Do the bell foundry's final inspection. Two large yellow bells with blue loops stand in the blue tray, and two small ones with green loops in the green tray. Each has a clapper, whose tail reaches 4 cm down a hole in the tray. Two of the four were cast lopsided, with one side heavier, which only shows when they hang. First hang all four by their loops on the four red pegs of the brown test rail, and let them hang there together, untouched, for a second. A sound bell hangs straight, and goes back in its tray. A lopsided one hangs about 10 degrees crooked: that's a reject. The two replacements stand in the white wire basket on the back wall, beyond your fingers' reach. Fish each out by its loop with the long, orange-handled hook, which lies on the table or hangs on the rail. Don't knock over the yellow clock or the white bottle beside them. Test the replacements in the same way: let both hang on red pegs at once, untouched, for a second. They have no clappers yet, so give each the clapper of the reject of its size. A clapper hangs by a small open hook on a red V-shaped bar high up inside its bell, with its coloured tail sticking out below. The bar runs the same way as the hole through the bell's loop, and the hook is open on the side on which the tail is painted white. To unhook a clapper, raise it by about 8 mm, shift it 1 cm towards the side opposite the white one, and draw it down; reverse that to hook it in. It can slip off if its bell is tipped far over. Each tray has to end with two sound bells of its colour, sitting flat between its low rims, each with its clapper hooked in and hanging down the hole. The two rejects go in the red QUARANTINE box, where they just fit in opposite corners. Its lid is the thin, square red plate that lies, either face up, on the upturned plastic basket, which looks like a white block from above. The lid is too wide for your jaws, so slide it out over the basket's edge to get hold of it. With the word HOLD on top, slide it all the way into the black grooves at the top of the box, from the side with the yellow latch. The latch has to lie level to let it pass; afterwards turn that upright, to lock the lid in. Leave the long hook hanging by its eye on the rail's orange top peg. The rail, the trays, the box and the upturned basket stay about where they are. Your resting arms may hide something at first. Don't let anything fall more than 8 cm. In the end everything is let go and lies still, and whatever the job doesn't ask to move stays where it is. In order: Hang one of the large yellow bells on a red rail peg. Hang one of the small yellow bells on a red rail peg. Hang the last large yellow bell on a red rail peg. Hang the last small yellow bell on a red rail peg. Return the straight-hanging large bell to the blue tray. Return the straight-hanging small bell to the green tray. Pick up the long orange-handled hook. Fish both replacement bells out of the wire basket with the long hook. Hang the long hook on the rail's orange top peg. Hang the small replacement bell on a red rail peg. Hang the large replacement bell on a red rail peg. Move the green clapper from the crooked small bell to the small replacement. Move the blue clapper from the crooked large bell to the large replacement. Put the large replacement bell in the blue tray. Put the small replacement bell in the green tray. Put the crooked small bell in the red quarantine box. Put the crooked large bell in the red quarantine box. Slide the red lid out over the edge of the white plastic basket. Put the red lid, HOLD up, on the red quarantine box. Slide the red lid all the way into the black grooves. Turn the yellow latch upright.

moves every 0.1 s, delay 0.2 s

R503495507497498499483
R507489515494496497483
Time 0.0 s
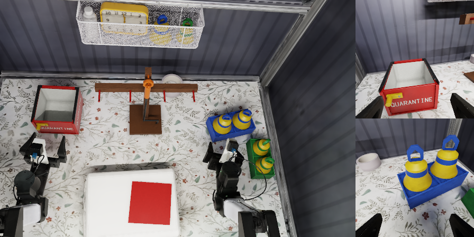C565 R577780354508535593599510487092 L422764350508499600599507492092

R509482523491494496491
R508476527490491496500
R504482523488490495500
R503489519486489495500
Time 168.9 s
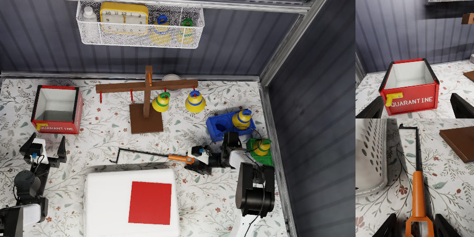C565 R544802345416553511513500599054 L422764350508499600599506492092

R504496504501501500460
R503496504501501500465
R503496504502501500470
R502496504502500500470
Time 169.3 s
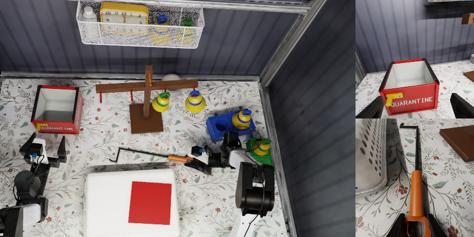C565 R544802345416552511513500599032 L422764350508499600599506492092

R502496504501500500470
R502489504
R501483502
R500470499
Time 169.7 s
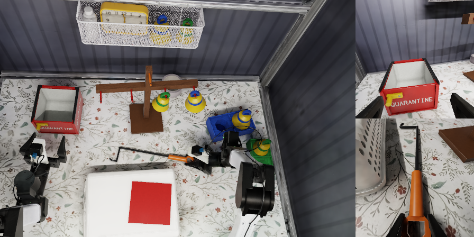C565 R544801346416552511513500599032 L422764350508499600599506492092

R500457499
R508441492505502497490
R515434485508504495490
R525436472509507492490
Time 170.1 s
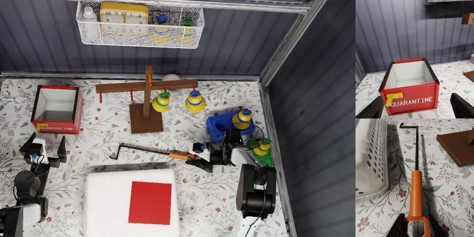C565 R544792347416552512513500599032 L422764350508499600599506492092

R531444462509509490490
R534453456508509489490
R534456456508509488490
R533458458508508487490
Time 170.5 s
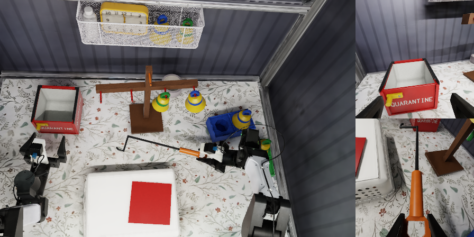C565 R554769340421555528523484596032 L422764350508499600599506492092

R530460458507508488490
R528462459507507488490
R527460462507507488490
R526452466510508487490
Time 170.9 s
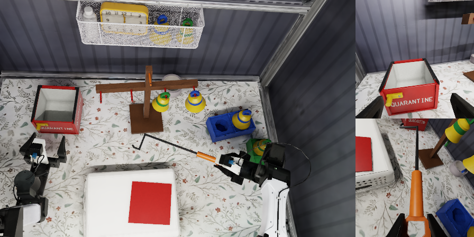C565 R566754329431558543532470590032 L422764350508499600599506492092

R523445468512509485490
R517442474513510484490
R511442481514510484490
R505445490513511484490
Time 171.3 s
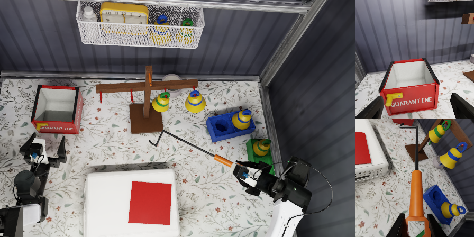C565 R576735320446559560537453580032 L422764350508499600599506492092

R504447496513513485490
R504447501514516486490
R506444506516517485490
R510444508516518485490
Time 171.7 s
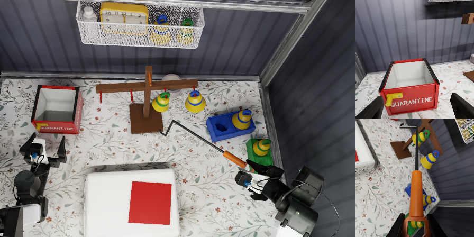C565 R576717317459555573535436568032 L422764350508499600599506492092

R513444510517518486490
R515447510517519487490
R516450510516518487490
R516452509516518488490
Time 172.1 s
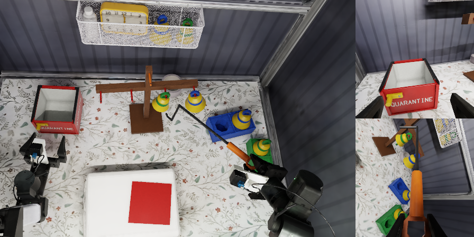C565 R574702317474548584533423554032 L422764350508499600599506492092

R517450509517518488490
R517451509517517489490
R518450509518517489490
R518449508518517490490
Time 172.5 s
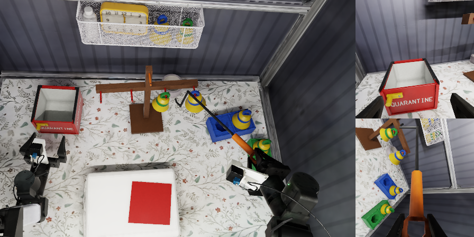C565 R574692318485542590529415544032 L422764350508499600599506492092

R517448507519517490490
R516445506520517490490
R517444505520518490490
R517443504521518491490
